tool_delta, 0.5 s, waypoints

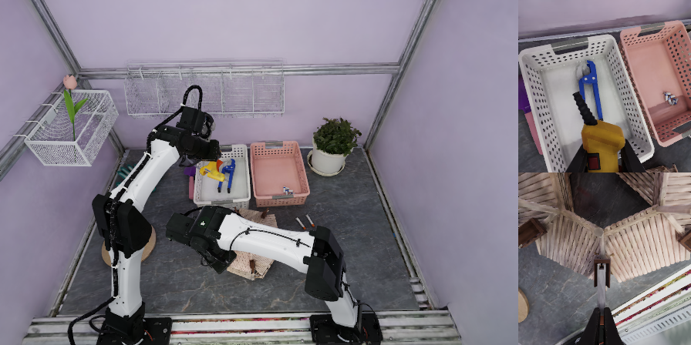R -119 725 289, -3 99 15, 73 13 -67, 6. L -156 657 633, 31 80 52, 95 -21 -24, 29. Camera 874, 0 77 64, 100 0 0

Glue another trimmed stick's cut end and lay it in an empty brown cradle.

R500502499499500500522 L500500500500500500471
